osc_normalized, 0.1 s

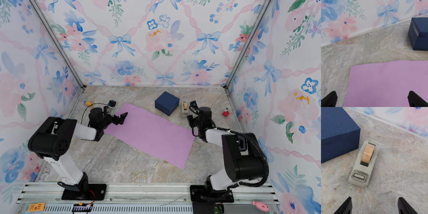R 410 -258 97, 84 10 -53, 26 -94 23, 57. L 434 196 95, 85 -43 -31, -47 -88 -6, 92. Camera -115 -58 822, 62 0 -78, 1 -100 1

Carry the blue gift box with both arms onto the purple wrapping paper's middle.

[0.009, 0.026, -0.002, -0.034, 0.018, 0.042, -0.24, 0.019, -0.056, -0.007, 0.005, 0.013, -0.078, -1.00]
